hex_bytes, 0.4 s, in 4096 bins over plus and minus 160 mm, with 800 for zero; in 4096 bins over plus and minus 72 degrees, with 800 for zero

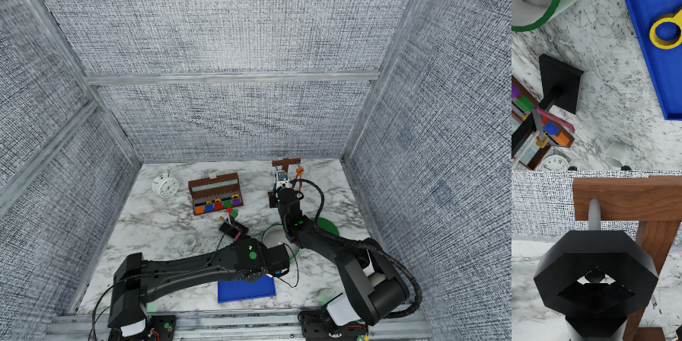R 82 666 495, -12 29 95, 99 -1 13, 20. L -51 703 237, -17 87 47, -33 40 -86, 26. Camera 846, -1 76 66, 100 1 0

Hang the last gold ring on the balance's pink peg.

800800800800800800FFFB57960925703890A9EB6D
